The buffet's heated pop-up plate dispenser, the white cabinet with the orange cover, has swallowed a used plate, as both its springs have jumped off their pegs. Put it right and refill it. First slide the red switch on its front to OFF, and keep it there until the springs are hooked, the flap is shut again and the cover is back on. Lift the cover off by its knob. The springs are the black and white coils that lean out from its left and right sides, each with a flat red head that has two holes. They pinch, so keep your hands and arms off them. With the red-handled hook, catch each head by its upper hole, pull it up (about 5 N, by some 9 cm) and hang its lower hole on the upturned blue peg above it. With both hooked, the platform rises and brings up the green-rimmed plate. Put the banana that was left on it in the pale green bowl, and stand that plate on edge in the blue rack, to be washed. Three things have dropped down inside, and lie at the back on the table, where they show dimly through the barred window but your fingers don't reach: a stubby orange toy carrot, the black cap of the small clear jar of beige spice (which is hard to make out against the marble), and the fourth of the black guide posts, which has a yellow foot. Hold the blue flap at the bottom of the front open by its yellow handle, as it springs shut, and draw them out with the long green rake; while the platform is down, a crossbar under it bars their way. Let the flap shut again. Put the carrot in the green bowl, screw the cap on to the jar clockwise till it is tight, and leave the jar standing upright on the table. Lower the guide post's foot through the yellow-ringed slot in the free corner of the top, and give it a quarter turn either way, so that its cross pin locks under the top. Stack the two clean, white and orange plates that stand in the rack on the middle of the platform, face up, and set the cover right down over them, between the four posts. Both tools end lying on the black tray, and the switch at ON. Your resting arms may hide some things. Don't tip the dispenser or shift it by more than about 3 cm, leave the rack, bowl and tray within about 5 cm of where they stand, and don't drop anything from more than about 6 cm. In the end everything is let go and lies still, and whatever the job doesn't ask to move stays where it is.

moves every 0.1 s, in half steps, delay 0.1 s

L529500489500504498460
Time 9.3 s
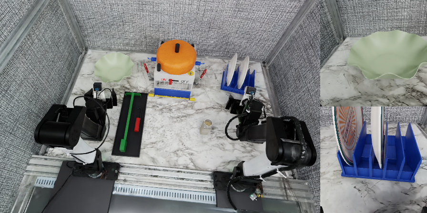C559 R600694380518534592598500481095 L431688387490517598599509509095

L556498479502508498460
L578498471504510498468
L552492477504504496488
L544484478507498493494
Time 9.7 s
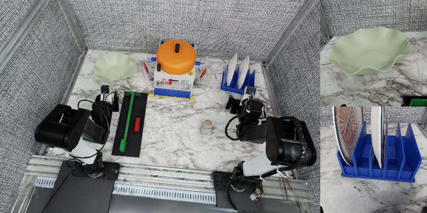C559 R600694380518534592598500481095 L443691383500519598599511498045

L546480476509498493500
L565486468507502493500
L542486478507498493500
L538482480509496491500
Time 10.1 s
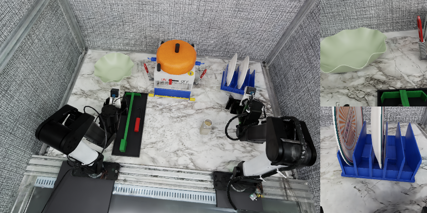C559 R600694380518534592598500481095 L455690379506518598599510492044

L544482478509496491500
L566484472509500491500
L547484482507498491500
L541480486509496489500
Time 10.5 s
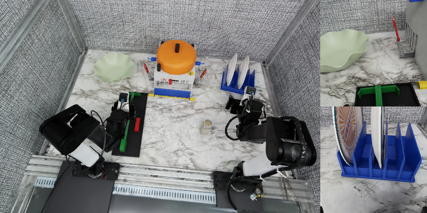C559 R600694380518534592598500481095 L465690374511517598599510487044

L549476485509496487500
L570480478509500489500
L553480485507498489500
L547482488507496489500
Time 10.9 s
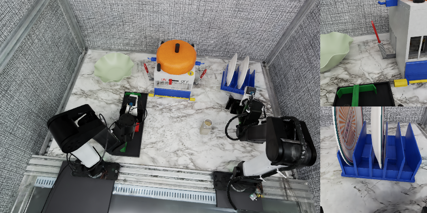C559 R600694380518534592598500481095 L476689370515515598598509483044

L551482483507498489500
L570486478505502489500
L553486483505500489500
L549484485505498489500
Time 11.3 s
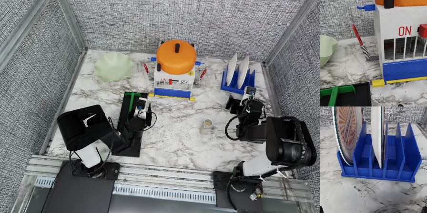C559 R600694380518534592598500481095 L486688366520512597598507479044

L554490481505500491500
L572490475505502491500
L554490481503502492500
L551486483503500490500
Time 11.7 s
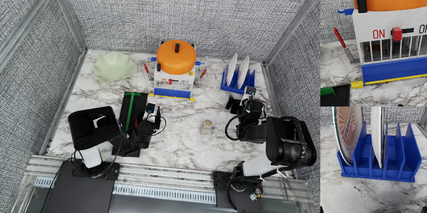C559 R600694380518534592598500481095 L497688362524510596597506475044

L555488483503500490500
L564492480503502492500
L558498481502504496500
L535496505
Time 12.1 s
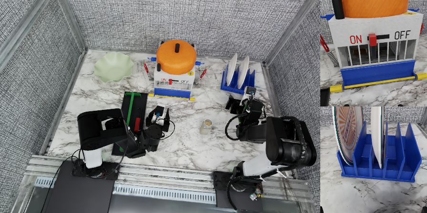C559 R600694380518534592598500481095 L507687359528508596596503472044

L522496522
L519500530500498498500
L515504533
L513504529
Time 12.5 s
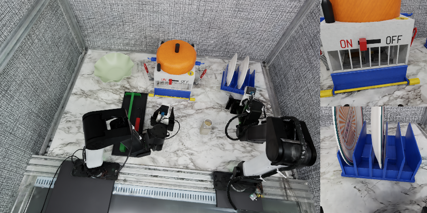C559 R600694380518534592598500481095 L510686362527507596596501473044

L514502523
L516500521
L516504521
L514504521500502502500
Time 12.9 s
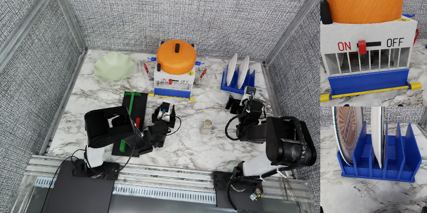C559 R600694380518534592598500481095 L511685365527507596596500473044

L512504517
L507504513
L507500509
L507498507
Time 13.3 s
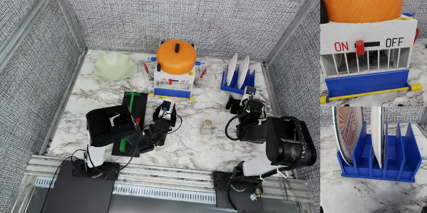C559 R600694380518534592598500481095 L512686366527507596596501473044

L507498507
L505498508
L503500506
hold
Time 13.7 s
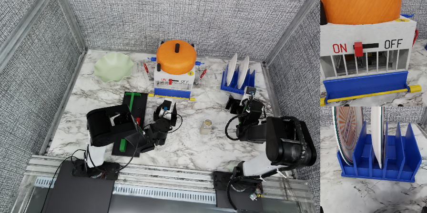C559 R600694380518534592598500481095 L513686367527507596596501472044

hold
hold
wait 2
L501500530494500501500
L503498560490500503500
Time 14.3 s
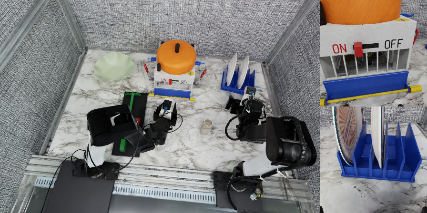C559 R600694380518534592598500481095 L513686368528507596596502472044

L505496576486500501500
L509494577484504501500
L513496573482506502500
L514494567482508502500
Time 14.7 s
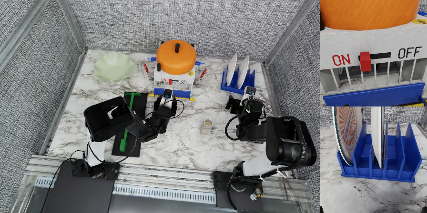C559 R600694380518534592598500481095 L513686382525514596597503475044

L514494561486506499500
L513498555488506499500
L522500542492506499500
L529506531494504499500
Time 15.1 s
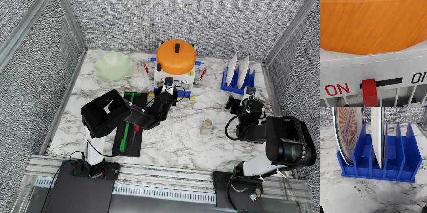C559 R600694380518534592598500481095 L514684393526519595596502474044

L537512513494504499500
L538510501
L535504493
L527500491
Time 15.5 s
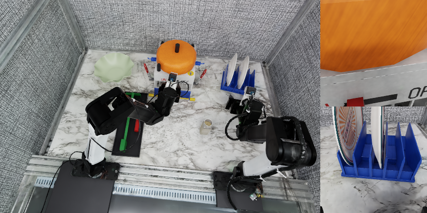C559 R600694380518534592598500481095 L518685396526521594596503473044

L529498489
L531498487499502494500
L535498487499502494500
L537498487499504494500
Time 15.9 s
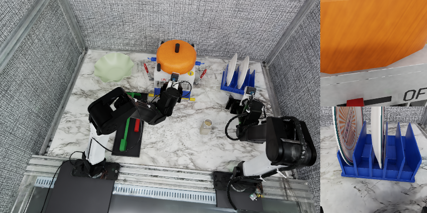C559 R600694380518534592598500481095 L520686396525521595596504474044

L535498487499504494500
L531496487499504494500
L525498488499502494500
L521496490499502494500
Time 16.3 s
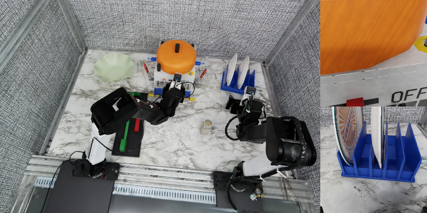C559 R600694380518534592598500481095 L523686396525521594596504474044

L519496490499502494500
L519496490499504494500
L519496488499504492500
L519496488499504492500
